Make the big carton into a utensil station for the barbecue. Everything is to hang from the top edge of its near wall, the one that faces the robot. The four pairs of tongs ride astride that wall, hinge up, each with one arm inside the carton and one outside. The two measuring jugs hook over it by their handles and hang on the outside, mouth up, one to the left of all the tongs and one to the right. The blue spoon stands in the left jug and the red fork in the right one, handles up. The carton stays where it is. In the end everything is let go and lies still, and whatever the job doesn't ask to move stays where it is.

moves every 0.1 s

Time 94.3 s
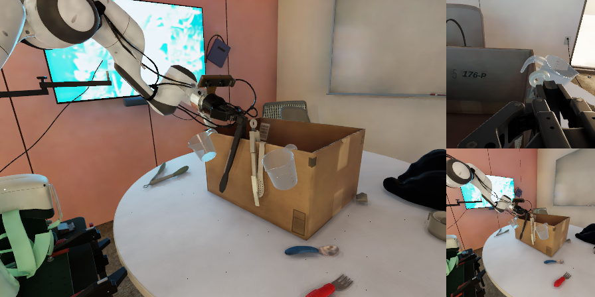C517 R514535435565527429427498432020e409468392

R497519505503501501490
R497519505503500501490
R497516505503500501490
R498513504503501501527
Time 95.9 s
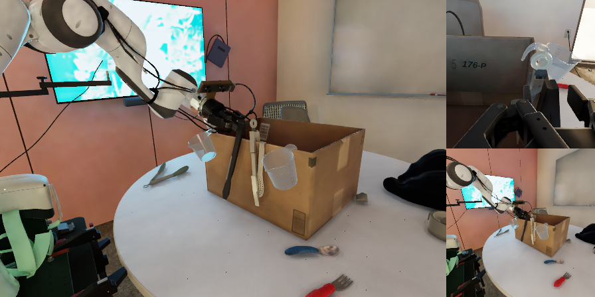C517 R513541437565530430427499432047e409470393

hold
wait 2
R495489504
R491478509
R484467514503501502514
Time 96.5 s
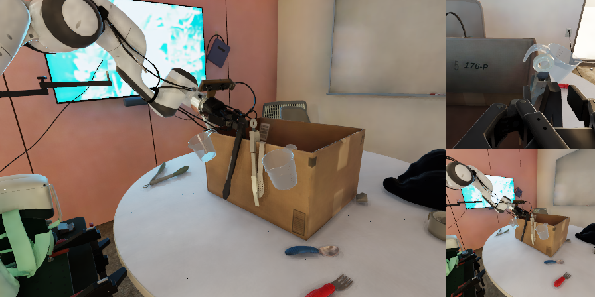C517 R514540437565530430427500432047e409470393

R477459516505502504514
R468464516511504508510
R463472515515506511500
R457483514518507512500
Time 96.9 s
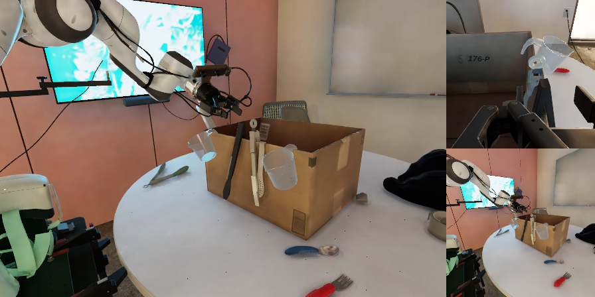C517 R506532445559545433424505436060e407467392

R454492513519508512500
R465496507513506509500
R465501506513507508500
R462506507513508508500
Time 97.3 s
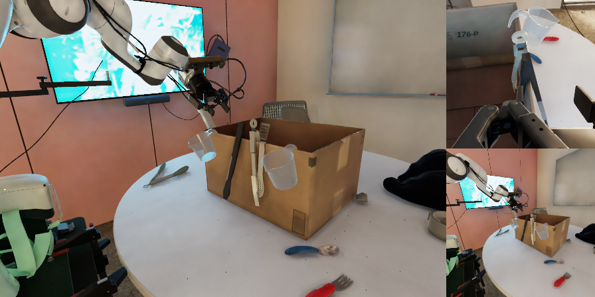C517 R495531450549561438419507442060e405463389

R465507507512507507500
R463507509513507506500
R460509511514508506500
R461510510514507506500
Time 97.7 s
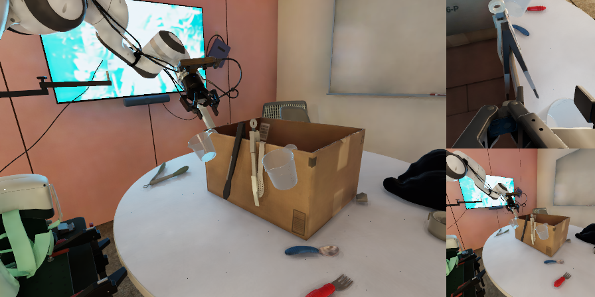C517 R485535455540573445414509450060e404461388

R459512509514508506500
R458515508514508506500
R458516506513508505500
R457517506513508505500
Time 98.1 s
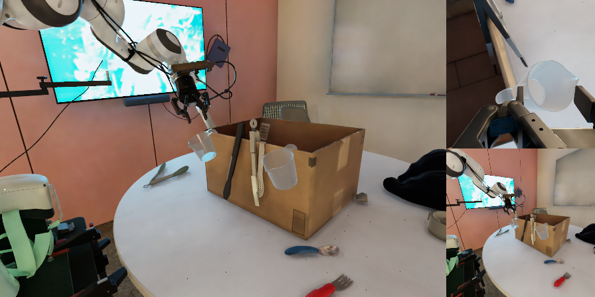C517 R474540461530584454409510459060e403459386

R456519506513509505500
R456519506513509505500
R456520506513509504500
R456521506513509504500
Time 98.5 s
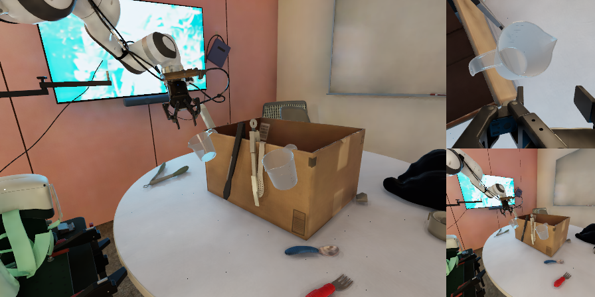C517 R462547468521591465405510470060e402457384

R456522505513509504500
R467515498508506502500
R468515498508507502500
R466518501510508502500
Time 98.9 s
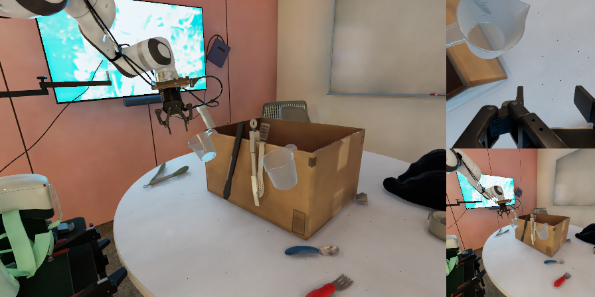C517 R453553473515596475403510479060e400455382

R461522505512509503500
R468516499508506502500
R467517498508506502500
R466519501509507502500
